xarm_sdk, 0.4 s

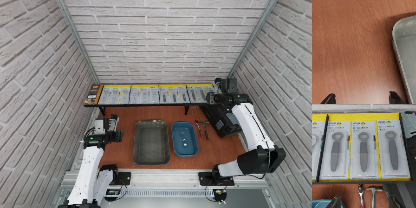R 402 -292 297, 69 1 -72, 2 -100 0, 59. L 225 296 162, 56 -11 -82, -18 -98 1, 60. Camera -124 61 886, 63 -1 -78, 0 -100 1
right.set_servo_cartesian([402.3, -291.5, 296.6, 179.9, -43.8, 1.4])
right.set_gripper_position(575)
left.set_servo_cartesian([225.3, 296.5, 161.7, 179.4, -34.9, -9.8])
left.set_gripper_position(579)

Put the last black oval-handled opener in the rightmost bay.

right.set_servo_cartesian([346.7, -292.8, 284.7, 179.8, -43.1, 0.5])
right.set_gripper_position(577)
left.set_servo_cartesian([225.2, 296.4, 161.6, 179.3, -34.9, -9.8])
left.set_gripper_position(578)
